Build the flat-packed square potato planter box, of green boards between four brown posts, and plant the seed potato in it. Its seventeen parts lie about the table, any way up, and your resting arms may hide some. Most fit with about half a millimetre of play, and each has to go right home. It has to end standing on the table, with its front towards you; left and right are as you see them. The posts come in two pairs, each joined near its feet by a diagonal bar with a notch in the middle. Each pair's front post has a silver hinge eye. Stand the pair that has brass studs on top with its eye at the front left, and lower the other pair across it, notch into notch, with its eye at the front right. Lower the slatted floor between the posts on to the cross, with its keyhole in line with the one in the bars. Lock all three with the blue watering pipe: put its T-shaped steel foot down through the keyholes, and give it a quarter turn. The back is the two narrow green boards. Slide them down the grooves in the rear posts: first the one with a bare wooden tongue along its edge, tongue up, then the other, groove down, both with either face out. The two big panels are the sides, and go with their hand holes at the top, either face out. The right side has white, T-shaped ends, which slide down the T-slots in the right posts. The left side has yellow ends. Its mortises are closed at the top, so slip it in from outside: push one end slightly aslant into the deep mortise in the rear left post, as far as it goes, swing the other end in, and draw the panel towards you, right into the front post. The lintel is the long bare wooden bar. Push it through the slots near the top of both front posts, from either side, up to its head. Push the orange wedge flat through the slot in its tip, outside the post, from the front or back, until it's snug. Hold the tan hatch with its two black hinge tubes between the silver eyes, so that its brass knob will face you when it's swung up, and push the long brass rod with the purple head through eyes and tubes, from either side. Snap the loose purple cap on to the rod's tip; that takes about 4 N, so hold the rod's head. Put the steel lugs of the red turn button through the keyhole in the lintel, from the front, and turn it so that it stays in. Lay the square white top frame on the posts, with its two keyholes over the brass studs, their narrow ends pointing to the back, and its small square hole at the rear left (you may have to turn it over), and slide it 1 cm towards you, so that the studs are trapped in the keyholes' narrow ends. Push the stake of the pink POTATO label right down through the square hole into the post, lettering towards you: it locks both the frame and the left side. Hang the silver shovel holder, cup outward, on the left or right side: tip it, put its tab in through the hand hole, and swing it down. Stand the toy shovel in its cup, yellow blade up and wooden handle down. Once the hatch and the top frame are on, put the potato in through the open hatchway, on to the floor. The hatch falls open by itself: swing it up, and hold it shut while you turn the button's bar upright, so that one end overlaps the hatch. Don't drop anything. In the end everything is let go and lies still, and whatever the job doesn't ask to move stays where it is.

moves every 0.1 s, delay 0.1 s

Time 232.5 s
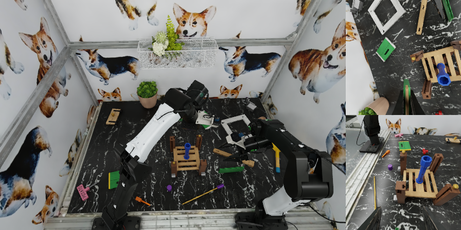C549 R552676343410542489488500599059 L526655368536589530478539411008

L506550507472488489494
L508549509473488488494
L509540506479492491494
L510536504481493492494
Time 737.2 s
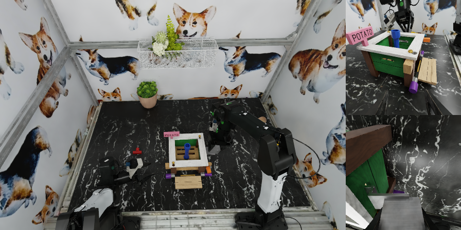C549 R549693355479594475597523504046 L476690332592516536537500407051

R490502501499499503490
R491502501499499503490
R492502501499499503490
R495503501499500503490
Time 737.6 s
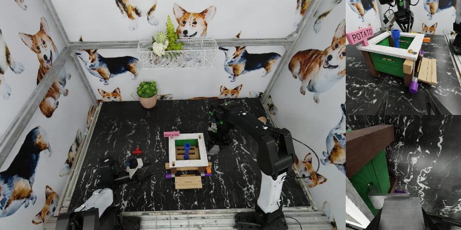C549 R547693355478594475597524505046 L476690332592516536537500407051

R497503501
R498503501
R498503501
R499502501
R499502500
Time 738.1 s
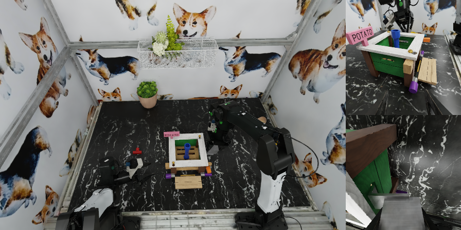C549 R547693355477594474597525505046 L476690332592516536537500407051

hold
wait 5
R500502500499500502490
R500502501500500503490
R500502501500500505490
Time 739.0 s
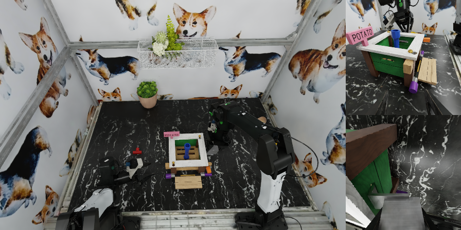C549 R547694355476593473596526505046 L476690332592516536537500407051

R500502501500500505490
R500501501500499505490
R500500501501499505490
R500500501501500505490
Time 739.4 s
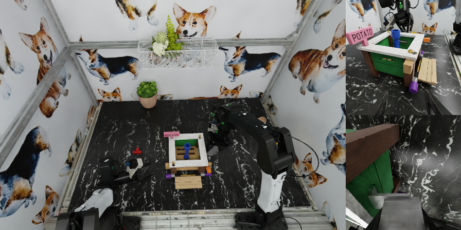C549 R547695355471591472595532504046 L476690332592516536537500407051

R500500501501500505490
R501498500501500505490
R501498500501500505490
R501498500501500505490
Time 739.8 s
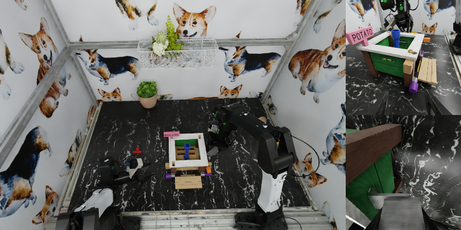C549 R547696355465589471593537504046 L476690332592516536537500407051

R501498500502499505490
R501498501502499504490
R501498501502500504490
R501498501502500504490
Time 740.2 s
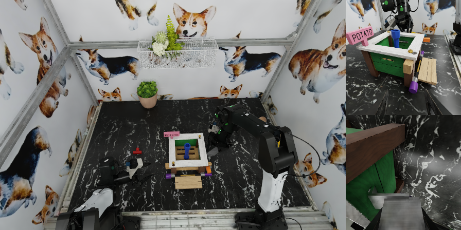C549 R547697356460587471590543504046 L476690332592516536537500407051

R501498500502500504490
R501498500503500504490
R501498501503500504490
R501498501503500504490
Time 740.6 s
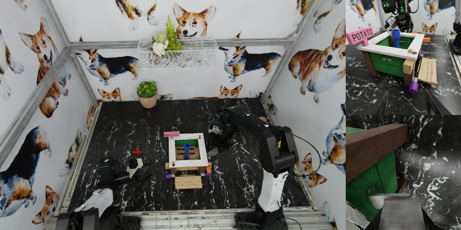C549 R546698355455584470588548503046 L476690332592516536537500407051

R501498501503499504490
R501498501503499504490
R501498501502500504490
R501497501502500503490
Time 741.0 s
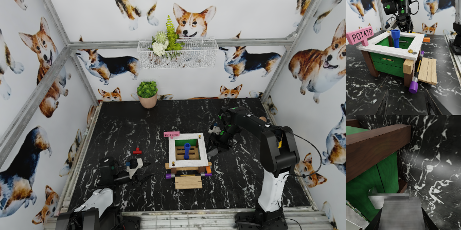C549 R546698356450582470585553504046 L476690332592516536537500407051

R501497500502500503490
R501497500502500503490
R501497500502500503490
R501497500501500503490
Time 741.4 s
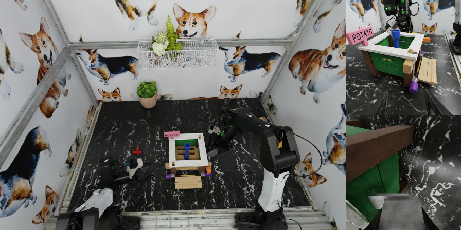C549 R546699356447580471583556504046 L476690332592516536537500407051

R501498500501500503490
R501497500
R501497500
R502496500
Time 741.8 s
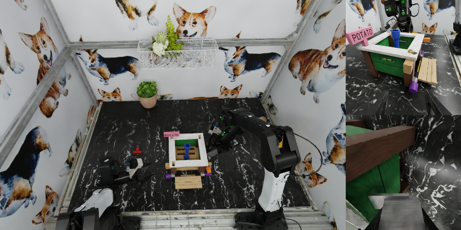C549 R546699356445578471581559504046 L476690332592516536537500407051

R502496500
R502496500
R501496499
R501496499
R500497499
R500497500
R500497500
R500497500
R500497500
R500497500
R500497500
R500497500
R500497500
R500497500
R500498500
hold
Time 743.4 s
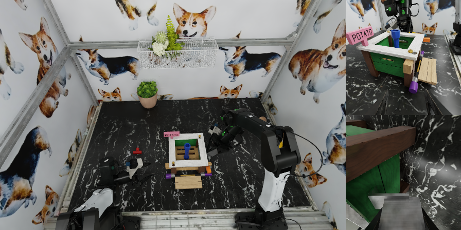C549 R546699356445578471581559505046 L476690332592516536537500407051

hold
R500500500500500501490
R500501500500500503490
R500501500500500504490
R499502500500500505490
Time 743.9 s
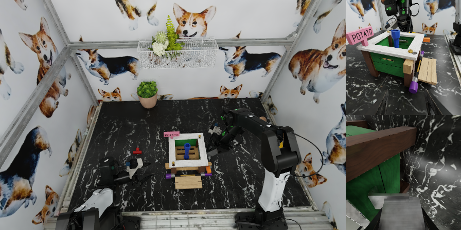C549 R546699356444578472580560505046 L476690332592516536537500407051

R498503499500500505490
R498504499500500505490
R498504499500500505490
R498504499500499505490
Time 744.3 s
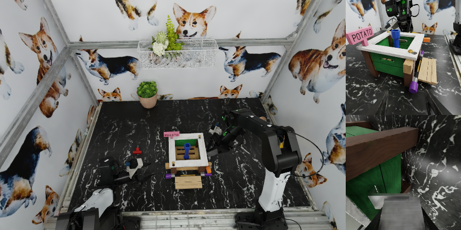C549 R546699356441575472578563505046 L476690332592516536537500407051

R498504499500499505490
R498504499499499505490
R497504499499500506490
R497504499498500507490
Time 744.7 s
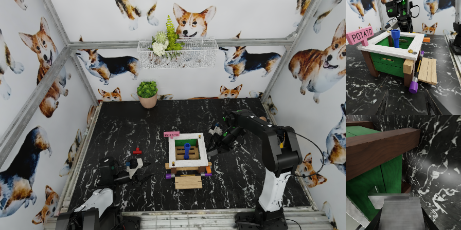C549 R546699356439574473576565506046 L476690332592516536537500407051

R497505499498500507490
R497505499498500507490
R496505498497500508490
R496505498497501509490
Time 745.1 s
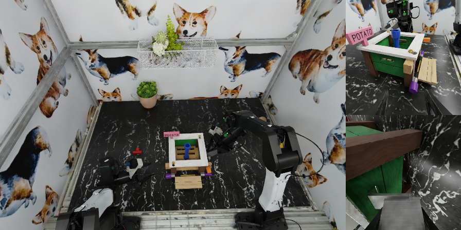C549 R546700356436572473573567508046 L476690332592516536537500407051

R496505498496501509490
R496505498496501509490
R495505499496500509490
R495506499496500510490
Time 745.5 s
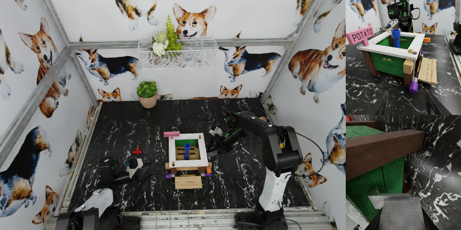C549 R546700356434570473571570508046 L476690332592516536537500407051

R495506499496500510490
R494505499495501510490
R494505499496501510490
R494506499496501510490
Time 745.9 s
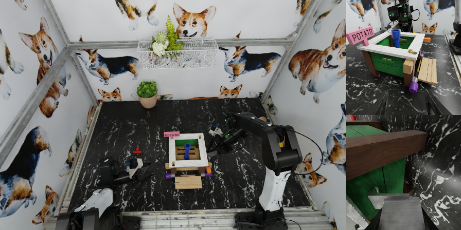C549 R546701356431567473567573508046 L476690332592516536537500407051

R494506499496501510490
R494506499495501511490
R495506499495501511490
R494506499495501511490
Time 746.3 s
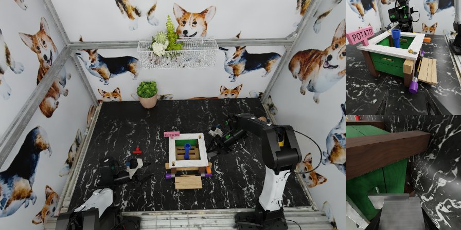C549 R545701356427563472564577508046 L476690332592516536537500407051

R495505498495501509490
R495504499496501507490
R496504499496501506490
R496504498496501505490
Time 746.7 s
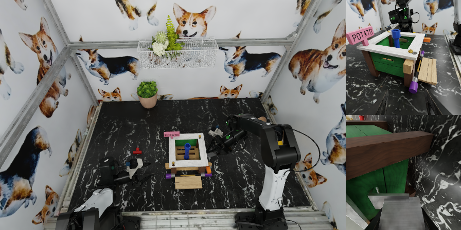C549 R545702356425560472560579508046 L476690332592516536537500407051

R496504498496501505490
R497503498497501503490
R498502499
hold
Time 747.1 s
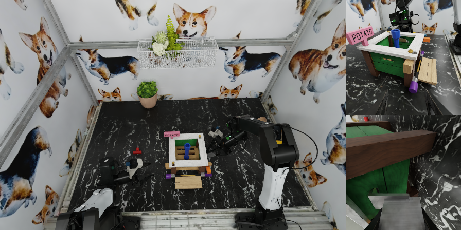C549 R544702356422555471556583504046 L476690332592516536537500407051

R500502500
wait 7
R500502500499500501490
R499503500499499502490
R499503500500499504490
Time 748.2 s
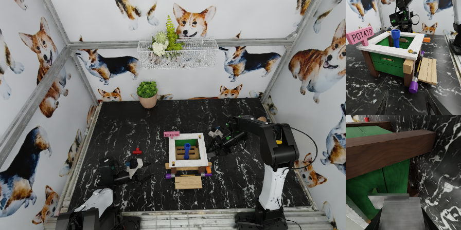C549 R544702356421554471556583504046 L476690332592516536537500407051

R499502500500499505490
R500501500501499505490
R500501499501499506490
R500501499501499507490
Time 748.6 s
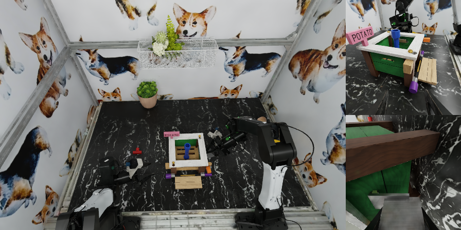C549 R543703356419550470551586503046 L476690332592516536537500407051

R500501499500499507490
R500501499500500507490
R501501498500500507490
R501501498500500508490
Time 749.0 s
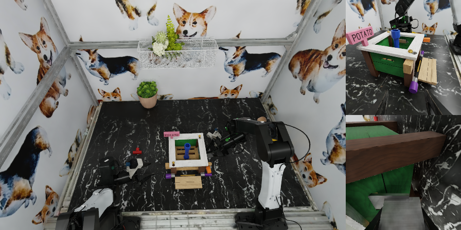C549 R542704356415544470545589503046 L476690332592516536537500407051

R501503498500499508490
R501504498499499509490
R501504498499499509490
R501505498500499510490
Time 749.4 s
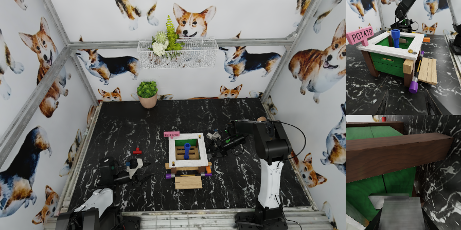C549 R541705356411535470536593503046 L476690332592516536537500407051

R500504499500499510490
R502503499501498506490
R503502499501498502490
R503501499502498499490
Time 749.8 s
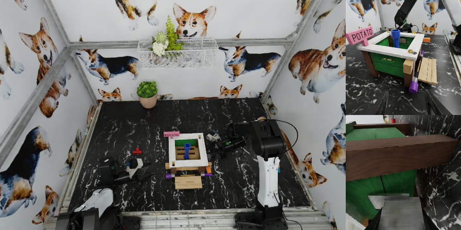C549 R540706356407524471525597501046 L476690332592516536537500407051

R504501498501498498490
R504501498501498498490
R504501498501498498490
R503501498500498498490
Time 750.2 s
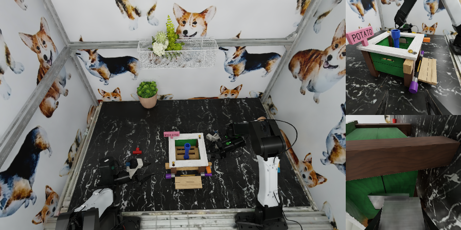C549 R540706356407523471524597503046 L476690332592516536537500407051

R503502498499498497490
R502502497498498497490
R502502497498499498490
R502502497
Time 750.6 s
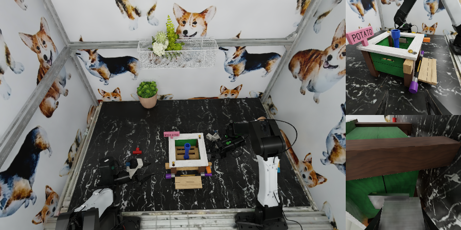C549 R540706356408524470524597503046 L476690332592516536537500407051

R501502498
R501503498
R501502499
R501502499
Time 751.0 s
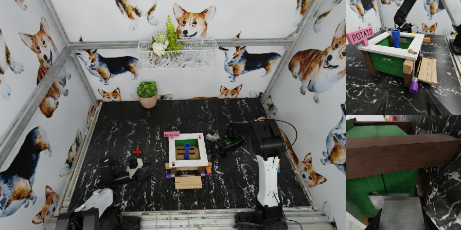C549 R541706356408524470525597503046 L476690332592516536537500407051

hold
hold
hold
R500500500500500500514
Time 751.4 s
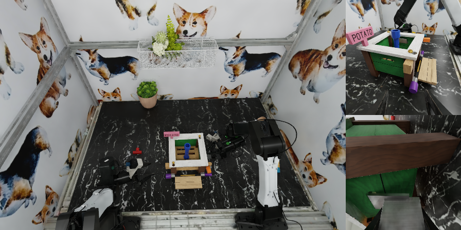C549 R541706355408525469525597503046 L476690332592516536537500407051

R500500500500500500511
R500500500500500500510
hold
hold
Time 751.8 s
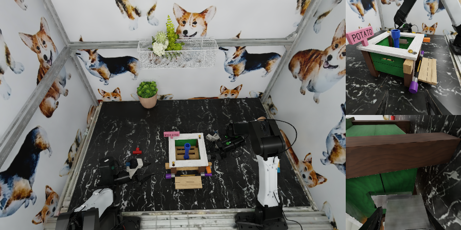C549 R541706355408525469525597503056 L476690332592516536537500407051

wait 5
R504499501
R508498502
R522495506
R533492510
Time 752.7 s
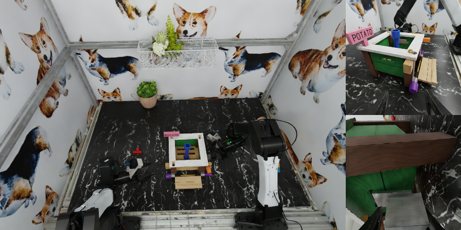C549 R542706356408524470525597502056 L476690332592516536537500407051

R531492507
R534493501500500493494
R536495496500501487494
R532497495500500485500
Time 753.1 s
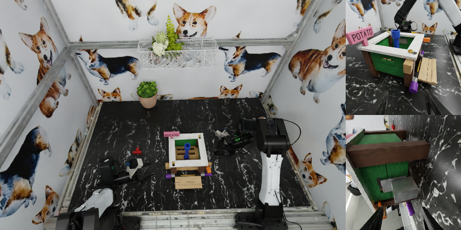C549 R553705360407526474527596501052 L476690332592516536537500407051

R537495497502502482500
R541496499503504479500
R535499498502503481500
R538501499502504479492
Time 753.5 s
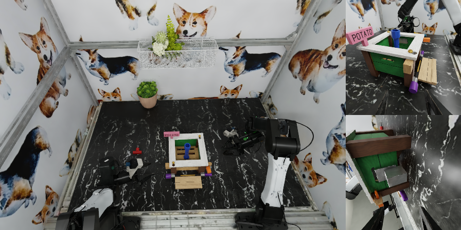C549 R564704360411539477541591499051 L476690332592516536537500407051

R540503500502505478492
R535502500502504480495
R539501501502505479500
R542501502502505477500
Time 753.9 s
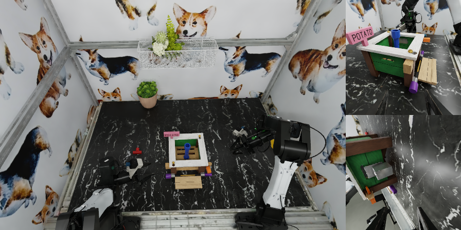C549 R575704360418554482555583496043 L476690332592516536537500407051

R537500502503505479500
R541499503504506478495
R544498505504506477495
R539499505504505479500
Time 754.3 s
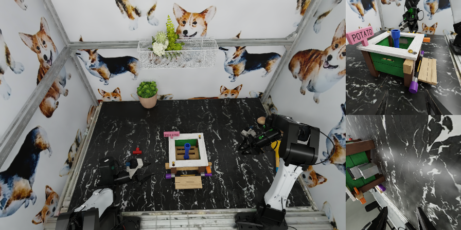C549 R587705360427567486569572492040 L476690332592516536537500407051

R543498506504506478500
R546497508505506476500
R542495509505505478500
R546494510506506476495
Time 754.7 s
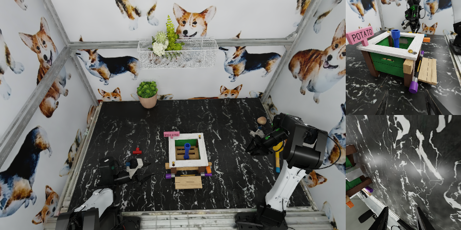C549 R598706359439579489579560487039 L476690332592516536537500407051

R548494510506507475495
R543494509506506477500
R548493511506507476500
R551493512506507475500
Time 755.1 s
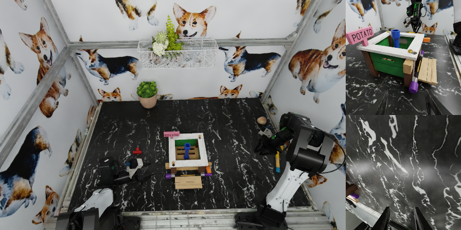C549 R609707360453588492588545483035 L476690332592516536537500407051

R546492512506507477500
R548491511506507476500
R547490511507507476500
R547489513507507476500
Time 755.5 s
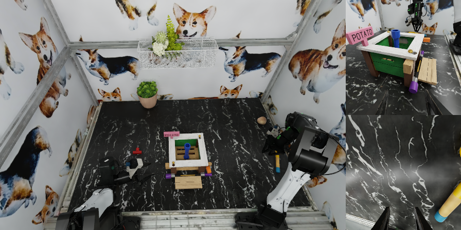C549 R620708360468595494593530478035 L476690332592516536537500407051

R537488513507505480500
R533487513507505482500
R531487513507504483500
R531486513507505484500
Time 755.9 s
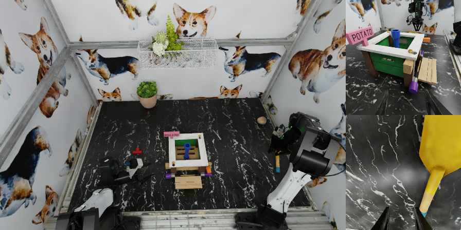C549 R628708360480598494595518475035 L476690332592516536537500407051

R529485513508504485500
R527485513508504486500
R524486513508504487500
R523485513507504487500
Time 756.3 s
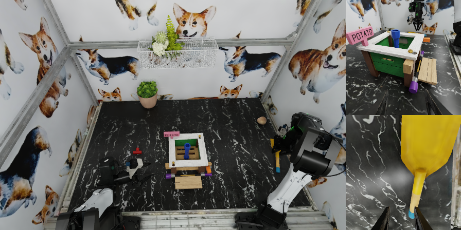C549 R633709360487599495596511473035 L476690332592516536537500407051

R523485512507504487500
R522485512507503487500
R520485512508503489500
R517485512508503490500
